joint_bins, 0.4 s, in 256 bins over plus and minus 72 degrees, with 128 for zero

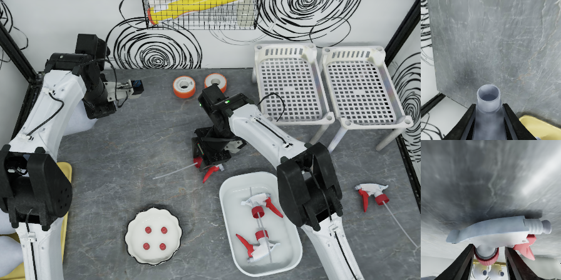R joints 30 146 125 -62 -25 97, 408 19 24, -12 43 -90, -91 -40 -7, 42. L joints -6 135 129 -67 -9 67, 524 275 128, 31 13 -94, -89 -31 -34, 35. Camera 6 1 845, 50 -1 -87, -2 -100 0

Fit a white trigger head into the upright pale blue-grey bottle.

128 128 128 128 128 128 79 128 128 128 128 128 128 79
